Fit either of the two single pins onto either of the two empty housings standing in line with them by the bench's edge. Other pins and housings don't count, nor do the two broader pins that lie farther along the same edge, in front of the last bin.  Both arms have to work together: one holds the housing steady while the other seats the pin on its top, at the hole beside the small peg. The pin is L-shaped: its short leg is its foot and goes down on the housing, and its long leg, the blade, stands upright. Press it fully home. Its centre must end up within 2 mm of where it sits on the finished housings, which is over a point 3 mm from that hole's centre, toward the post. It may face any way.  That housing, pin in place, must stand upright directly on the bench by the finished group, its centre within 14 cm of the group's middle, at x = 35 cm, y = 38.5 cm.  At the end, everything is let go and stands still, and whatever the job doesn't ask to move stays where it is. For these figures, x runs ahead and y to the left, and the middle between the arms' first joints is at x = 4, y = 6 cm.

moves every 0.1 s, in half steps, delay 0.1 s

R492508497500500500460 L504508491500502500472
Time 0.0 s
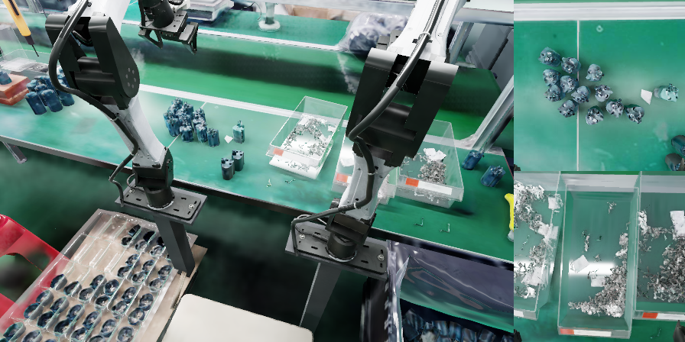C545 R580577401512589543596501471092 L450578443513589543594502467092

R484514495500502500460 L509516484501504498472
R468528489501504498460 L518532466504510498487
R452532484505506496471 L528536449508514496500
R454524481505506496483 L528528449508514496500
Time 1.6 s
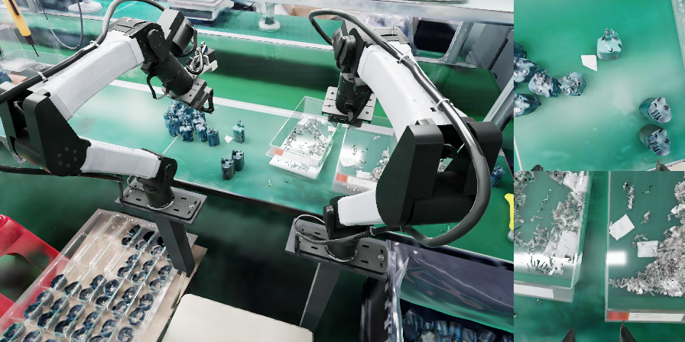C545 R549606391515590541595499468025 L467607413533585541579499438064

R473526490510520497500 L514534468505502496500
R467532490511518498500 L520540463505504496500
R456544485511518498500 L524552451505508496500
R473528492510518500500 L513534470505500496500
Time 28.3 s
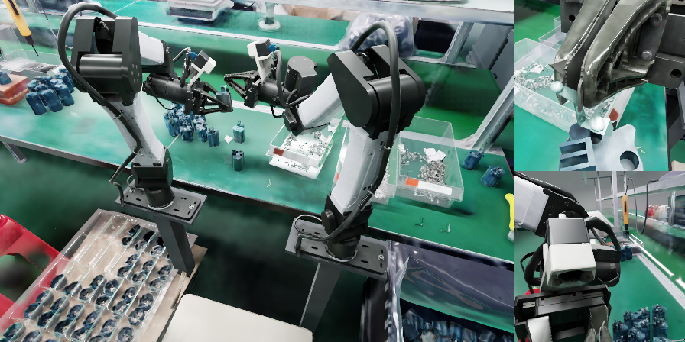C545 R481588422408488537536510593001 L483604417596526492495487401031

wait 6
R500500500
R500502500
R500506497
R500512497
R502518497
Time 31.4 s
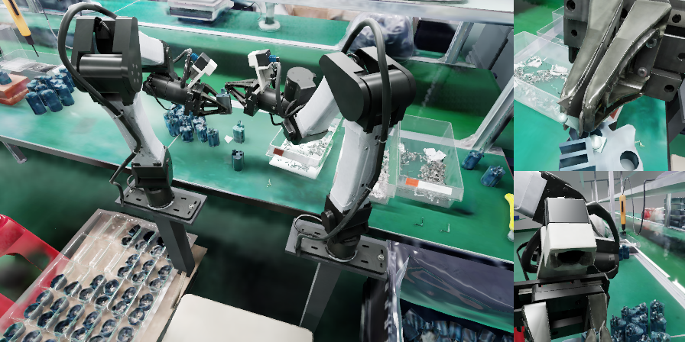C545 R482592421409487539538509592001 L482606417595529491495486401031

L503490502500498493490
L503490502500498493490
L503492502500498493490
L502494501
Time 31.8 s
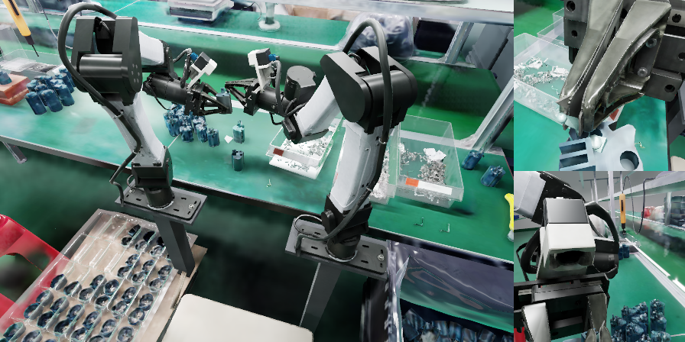C545 R482592422409487539538509592001 L482605417596527491495486401031

R498504496 L502496501
R498504496
R498504496
R498504496
R500504497
R500504497
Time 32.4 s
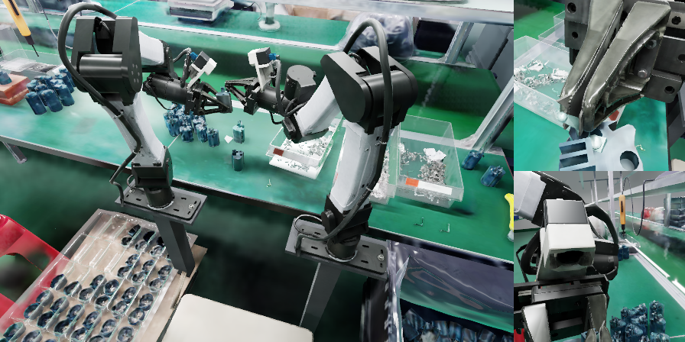C545 R482591422409487539538509592001 L482605417596527492495486401031

R500506497
R498506496
R498506496
R498504496498498499518
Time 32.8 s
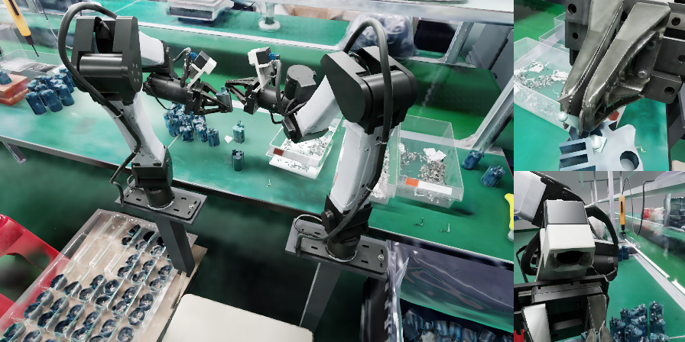C545 R482591422409487539538509592001 L483605417596526492495487401031

R498500496498498499518
R498496496500498500512
R494492491 L500502500
R497492488 L501504498
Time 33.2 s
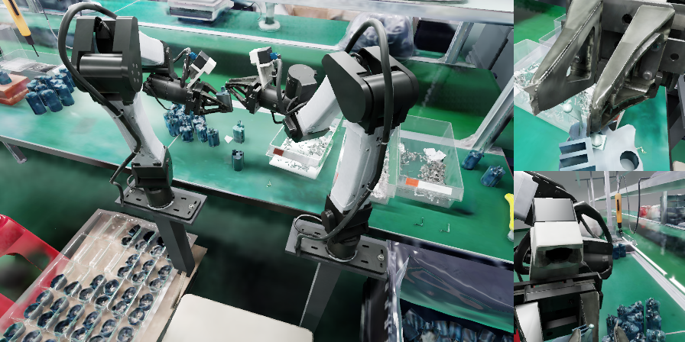C545 R483592423410488541540510591018 L483605417596525492495487401031

R501490486 L501504498
R513484482 L494508498498496503490
R522482477501494498500 L486512499498494506490
R542472467501494496500 L464524501497482510490
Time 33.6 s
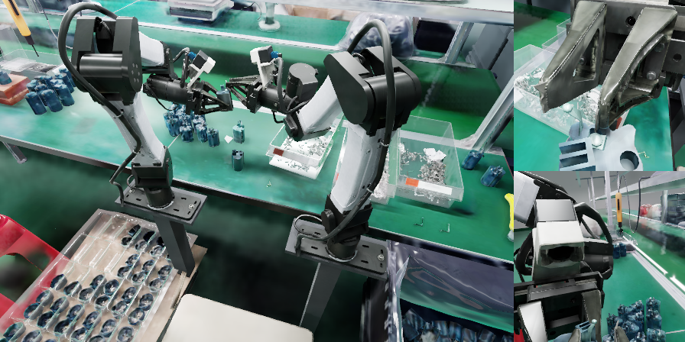C545 R483591422409490539538511592018 L482603419598521495497488401031

R562460464502498494500 L448536499500474517490
R570446463506500492500 L434550498500468523490
R566444462507498490500 L426558499499464524490
R551454468512498491500 L418566499497462528490
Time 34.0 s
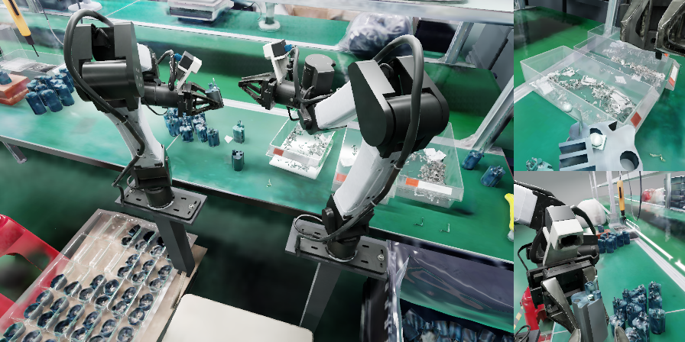C545 R494588417408498540539517591018 L473605422596520518520489403031

R535458476515496494500 L418570496497462530490
R518464486518498496500 L420572493499464532490
R509464494518500499500 L422572491496466532490
R506464499518502499500 L422574491492466531490
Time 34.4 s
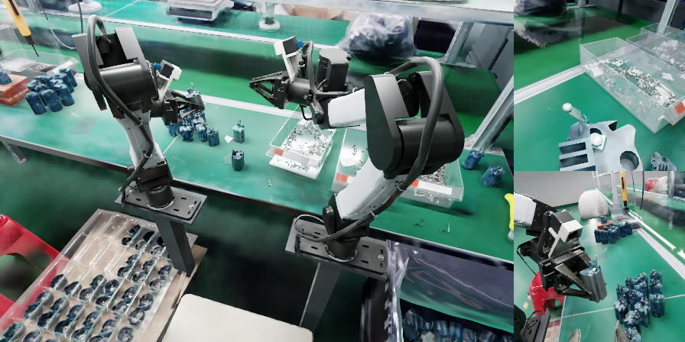C545 R498587414407501537537517591018 L460609425588521543545492411031

R506466502516502499500 L424574491490466530490
R506466505517504500500 L431576489487468528490
R505462506519504502500 L437580488484470525490
R505462506519504502500 L454592485480478520490
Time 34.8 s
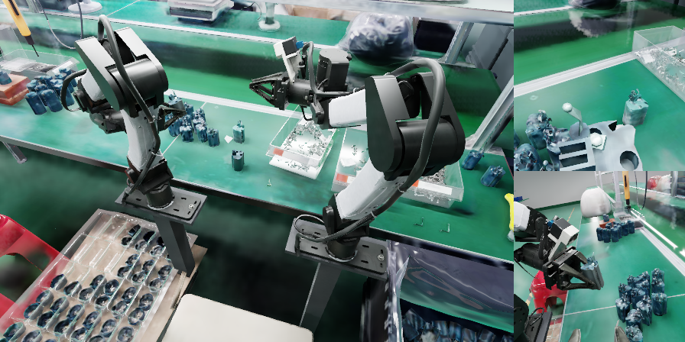C545 R498587413407502536536517592018 L444616428570524567569502427031

R505462506517504500500 L468606483476484515490
R505464506516504502500 L486618479473492510490
R507464508516504502500 L497618478471498506490
R505464506516504502500 L505604476469502504490
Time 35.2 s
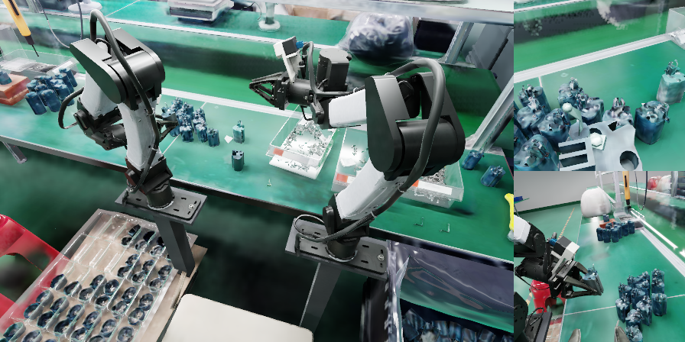C545 R498587413407502536536517592018 L439627428563525573574507433031

R507464508516504502500 L507592478471502506490
R507464508516504502500 L507582478472504507490
R505464506516504502500 L507578478472504507490
R505464506516504502500 L507572478472504507490
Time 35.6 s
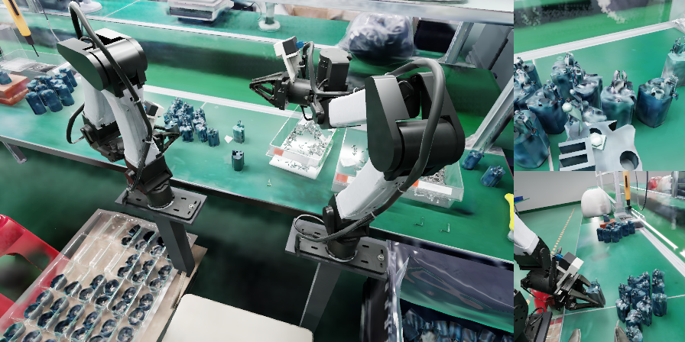C545 R498587413407502536536517592018 L439636428563525573575504434031

R504464508516506502500 L507560478474504508490
R505464506516506502500 L507556478474504508490
R505464506516506502500 L506556479476504509490
R505464506516506502500 L507558478476504509490
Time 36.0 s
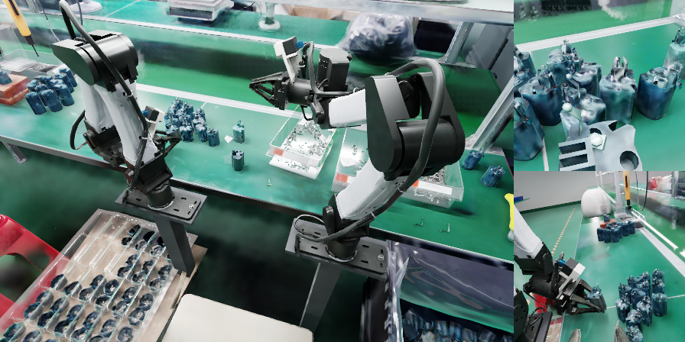C545 R498587413407502536536517592018 L439640428563525573575504434031

R505464506516506502500 L507554478476504509490
R504464508516506502500 L507552478476504509490
R506470509514504501500 L506552479477504510490
R504480508509504502500 L506550479476504509490
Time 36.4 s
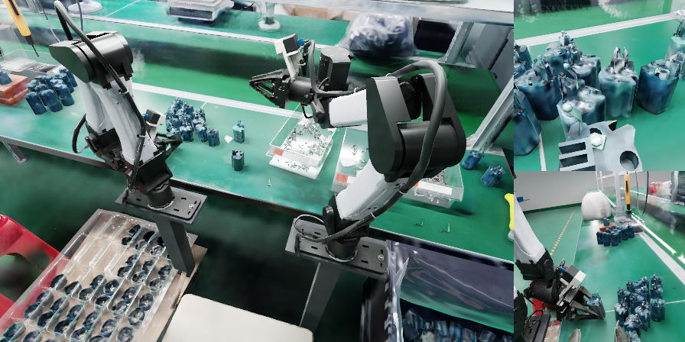C545 R498585413407500536536513592018 L440642428564525573575503434031

R504484508507504500500 L506546479476504509490
R504488508506504499500 L506542479476504509490
R504488508504504501500 L506542479477504510490
R502488507504504501500 L506542479477504510490
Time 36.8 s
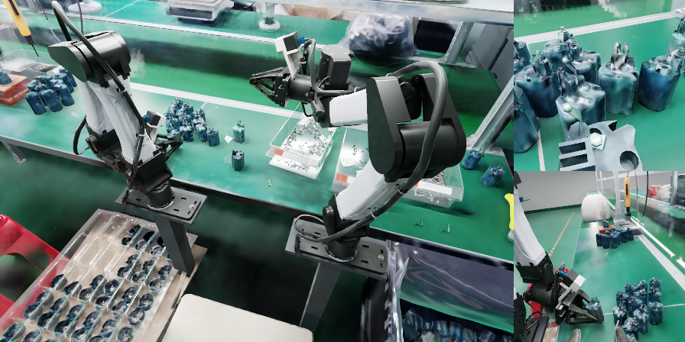C545 R498584413407499536536512593018 L440643428564525573575503434031

R504488505 L506542479476504509490
R504488505504504501500 L506540479476504509490
R504488505504504501500 L506540479476504509490
R504490508 L506540479477504510490
R504490508 L506540479477504510490
R502490507 L506540479477504510490
R502490507 L504540481477504510490
R502490507 L504540481477504510490
R502490507 L506540479476504509490
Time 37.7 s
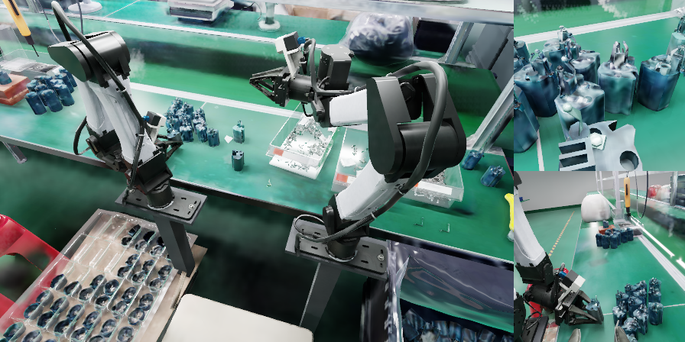C545 R498584413407499536536512593018 L440643428564525573575503434031

R502490507 L506540479476504509490
R504490505 L506540479476504509490
R502494504 L504540481477504510490
R502496501 L504540481477504510490
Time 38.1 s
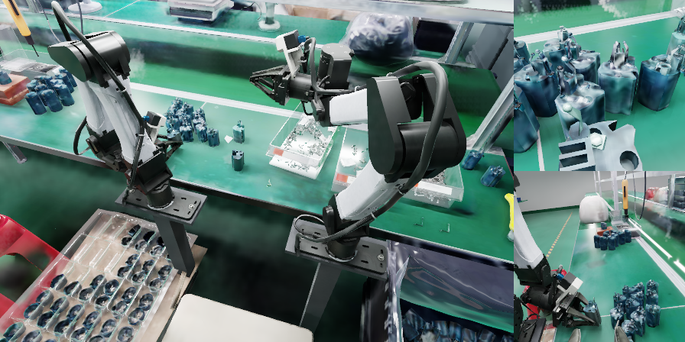C545 R498583414407499537537511592018 L440643428564526573575503434031

L504538481477504510490
L503536482478504509490
L503534482478504509490
L502534484480504510490
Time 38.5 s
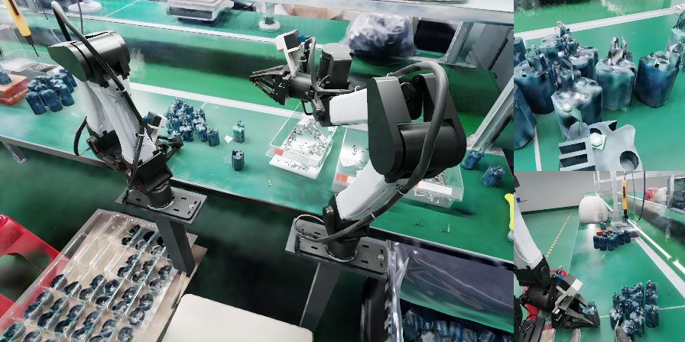C545 R498582414407498538537511592018 L440644427564527572575503433031

L502534484480504510490
L502534484480504510490
L502534484480504510490
L502532484480504510490
L502532484480504510490
L501530486483502510490
L501528486484502508490
L502526487484502508490
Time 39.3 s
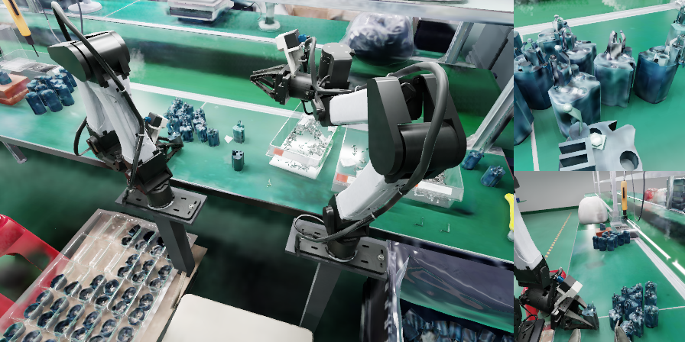C545 R498582414407498538537511592018 L440645427564529572574502433031

L501526488484502508490
L502526487484504508490
L501524488486504509490
L501524488486504509490
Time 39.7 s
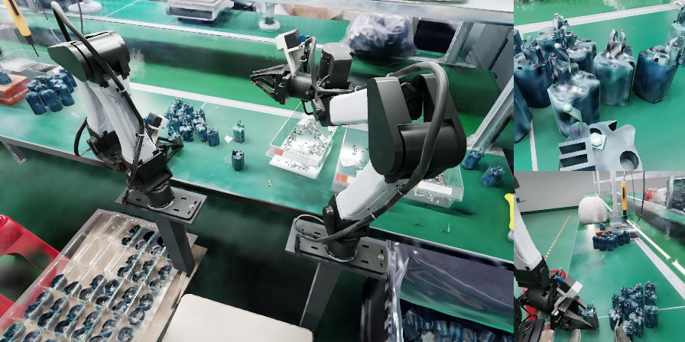C545 R498582414407498538537511592018 L440645427563529572575501434031

L501530486483504512490
L499536484479506514490
L499540482478506516490
L497540480478506516490
L499538482478506516490
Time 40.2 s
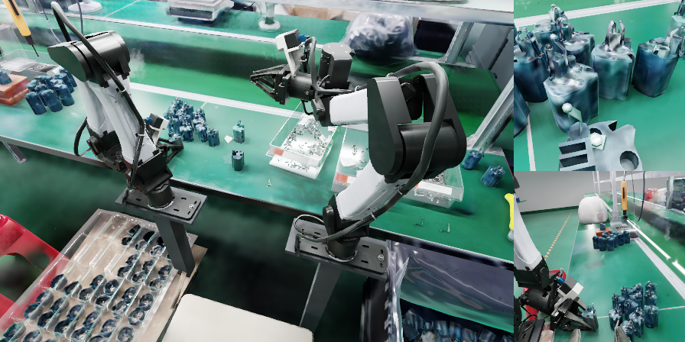C545 R498582414407498538537510592018 L440646426563532570574501433031

L498536483479504514490
L498532483480504513490
L499528484484504511490
L498526486484504511490
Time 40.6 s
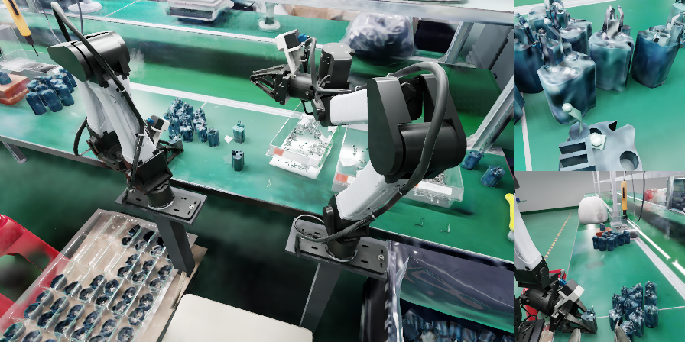C545 R498582414407498538537510592018 L440648426563536569574500432031

L498524486487504510490
L498524486487504510490
L500524487487504510490
L500524487486504509490
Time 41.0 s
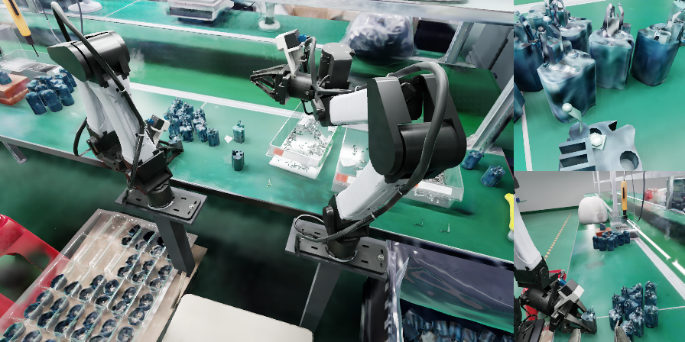C545 R498582414407498538537510592018 L440648426563536569574500432031

L500524487486504509490
L500524487486504509490
L500524487486504509490
L500524487486504509490
L500524487486504509490
L500522487488504509490
L500518490490502507490
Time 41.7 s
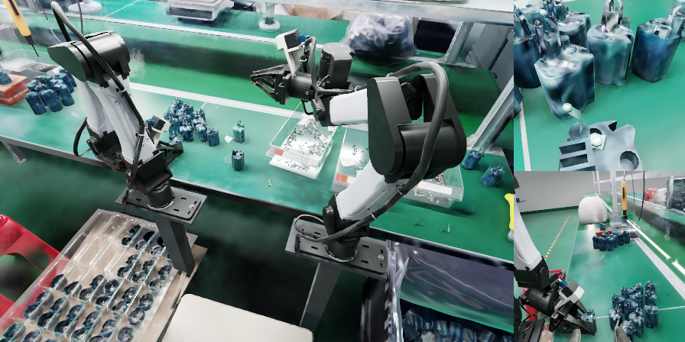C545 R498582414407498538537510592018 L440649425563538568574500432031

L500518490490502507490
L500518490490502507490
L500518490490502507490
L500518490490504507490
L500518490490504507490
L500518490490504507490
L500518490490502507490
L500518490490502507490
L500518490490504507490
L500518490490504507490
L500518490491504508490
L501508496495502504490
L501498498500502500490
L501500498500502500536
L500500500502502501536
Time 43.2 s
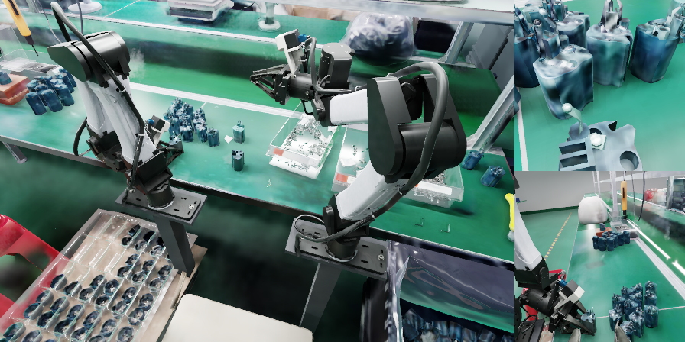C545 R498582414407498538537510592018 L440649425563537568573498432038

L497500500502502501528
hold
L495500504
L492500504
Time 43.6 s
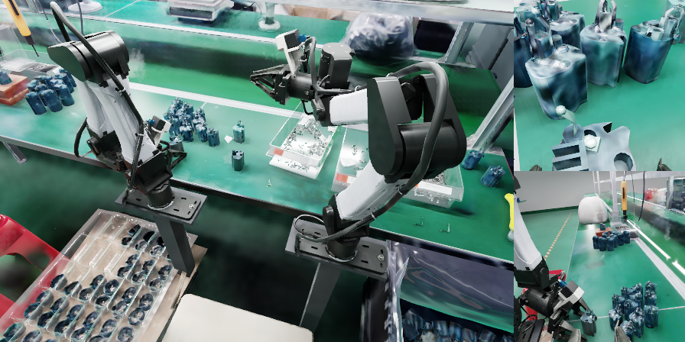C545 R498582414407498538537510592018 L441649424564537567573497432066

L494500505
L492494504
L490488503
L486470502504500505500
